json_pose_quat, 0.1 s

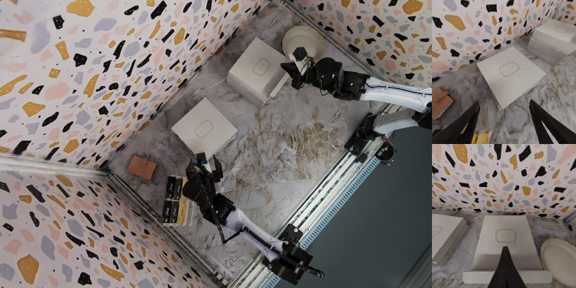R 441 -216 248, 91 2 -42, 2 -100 0, 0. L 467 233 180, 62 -57 -55, -67 -74 1, 79. Camera 367 282 1164, 10 -13 -99, -79 -62 0
{"right": {"position": [0.441, -0.216, 0.248], "rotation": [0.006, -0.843, -0.009, -0.538], "gripper": 0.000}, "left": {"position": [0.467, 0.233, 0.180], "rotation": [0.176, 0.821, -0.314, 0.443], "gripper": 0.079}}

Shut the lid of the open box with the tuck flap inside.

{"right": {"position": [0.434, -0.220, 0.210], "rotation": [-0.001, -0.923, -0.007, -0.385]}, "left": {"position": [0.467, 0.232, 0.179], "rotation": [0.176, 0.821, -0.314, 0.442], "gripper": 0.080}}
